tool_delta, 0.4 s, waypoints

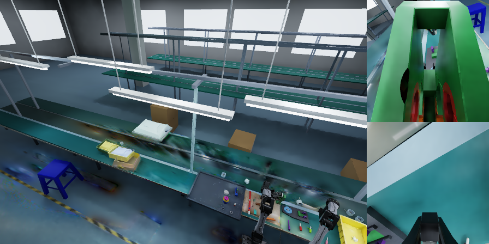R 1355 1705 901, 0 100 -3, 62 -3 -79, 22. L 970 1588 1040, 90 39 -19, -33 30 -89, 27. Camera 1754, 0 54 84, 100 0 0

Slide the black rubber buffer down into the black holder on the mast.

R500507480503504455478 L500500500500500500473
